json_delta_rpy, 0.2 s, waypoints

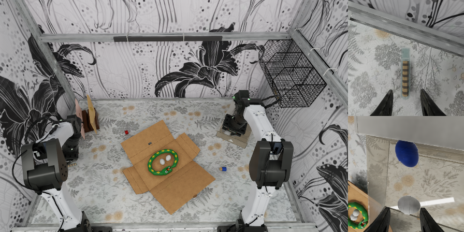R 415 -300 133, 19 15 -97, -36 -91 -21, 41. L 312 467 66, -17 47 -87, 94 34 0, 39. Camera -117 -38 910, 63 0 -78, -1 -100 0

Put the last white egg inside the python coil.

{"right": {"position": {"x": 2.2, "y": 0.0, "z": -5.5}, "rotation": {"roll": 0.1, "pitch": -0.5, "yaw": 0.1}}, "left": {"position": {"x": 0.0, "y": 0.0, "z": -0.1}, "grip": 0.43}}
